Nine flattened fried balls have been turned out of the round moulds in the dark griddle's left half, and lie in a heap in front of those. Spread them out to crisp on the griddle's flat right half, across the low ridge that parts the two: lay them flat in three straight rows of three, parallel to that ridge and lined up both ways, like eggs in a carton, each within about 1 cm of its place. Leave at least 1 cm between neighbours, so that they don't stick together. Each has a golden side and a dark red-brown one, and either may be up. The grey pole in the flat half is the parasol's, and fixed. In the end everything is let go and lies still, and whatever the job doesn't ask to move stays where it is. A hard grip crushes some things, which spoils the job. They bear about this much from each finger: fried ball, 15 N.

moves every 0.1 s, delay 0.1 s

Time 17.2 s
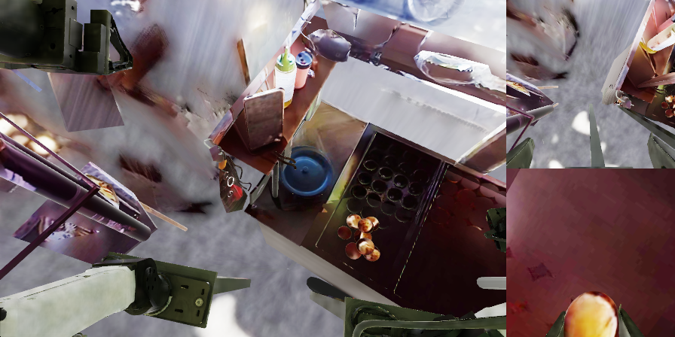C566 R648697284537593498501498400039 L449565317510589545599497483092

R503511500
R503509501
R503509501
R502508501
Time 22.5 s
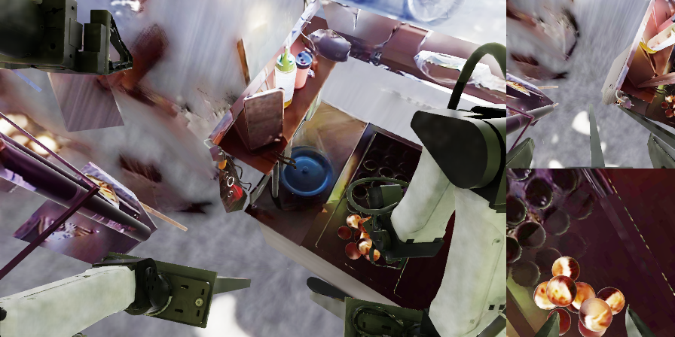C566 R569683281532593516544500410052 L449565317510589545599497483092

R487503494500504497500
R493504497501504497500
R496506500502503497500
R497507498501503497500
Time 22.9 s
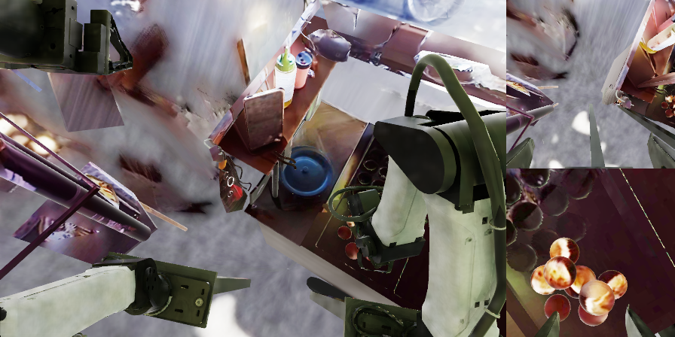C566 R564685279532594514544498410052 L449565317510589545599497483092

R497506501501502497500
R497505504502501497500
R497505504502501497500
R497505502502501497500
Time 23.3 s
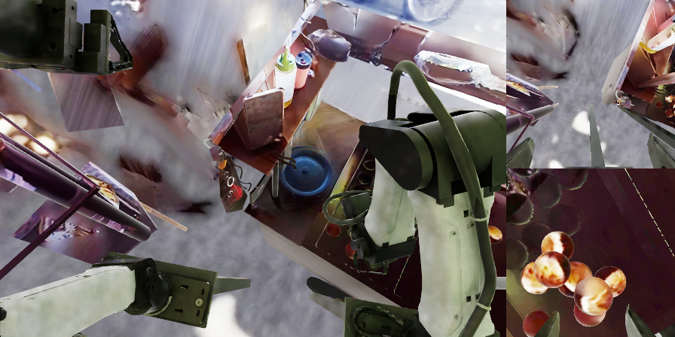C566 R563688278533594512543497410052 L449565317510589545599497483092

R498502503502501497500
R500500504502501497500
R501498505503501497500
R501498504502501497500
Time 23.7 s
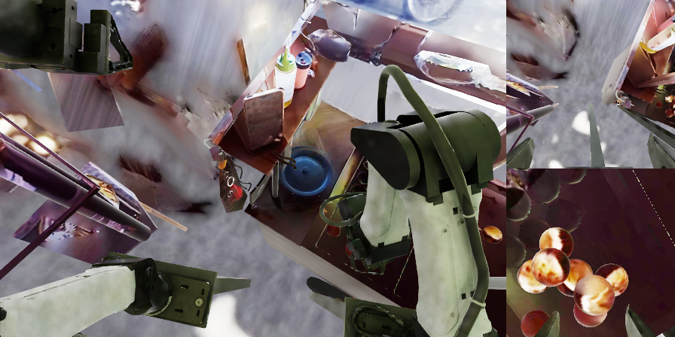C566 R562690277533594512542497409052 L449565317510589545599497483092

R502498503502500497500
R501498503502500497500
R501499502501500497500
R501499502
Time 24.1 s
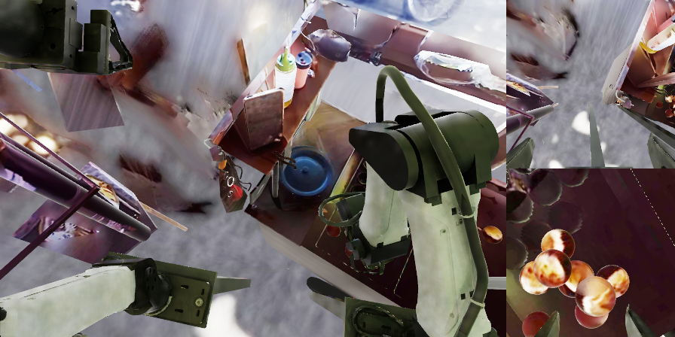C566 R562689278534593513542497409052 L449565317510589545599497483092

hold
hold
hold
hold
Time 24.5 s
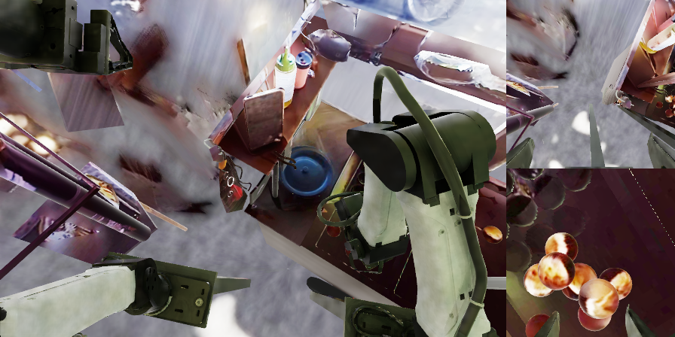C566 R562689279536592514542498409052 L449565317510589545599497483092

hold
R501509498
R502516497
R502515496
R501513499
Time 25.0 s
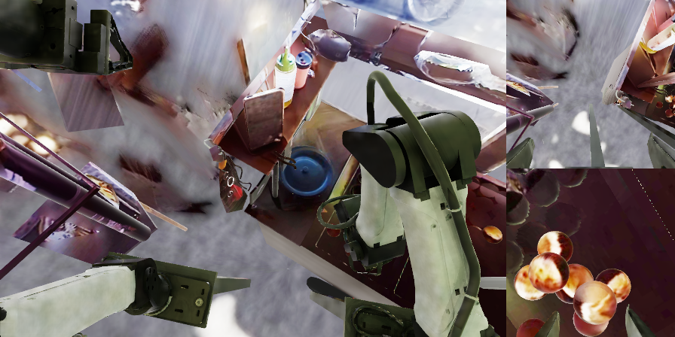C566 R563692277536592513542496409052 L449565317510589545599497483092

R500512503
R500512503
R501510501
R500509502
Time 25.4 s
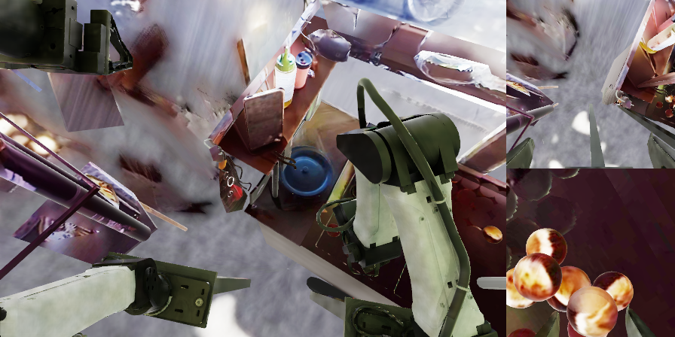C566 R563696277536592513542496409052 L449565317510589545599497483092

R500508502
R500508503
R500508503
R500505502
